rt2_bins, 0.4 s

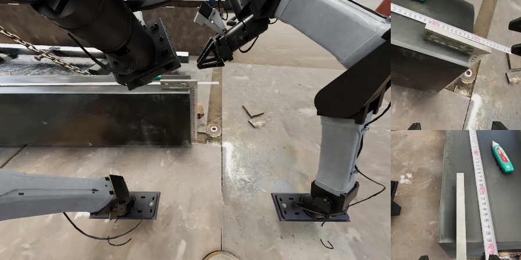R 362 54 391, -9 84 -54, 99 -1 -17, 48. L 215 146 439, 67 -11 -74, 20 -93 32, 57. Camera -53 66 584, 60 1 -80, 1 -100 -1

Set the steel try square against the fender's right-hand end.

1 128 128 128 128 128 128 122 128 128 128 128 128 128 95
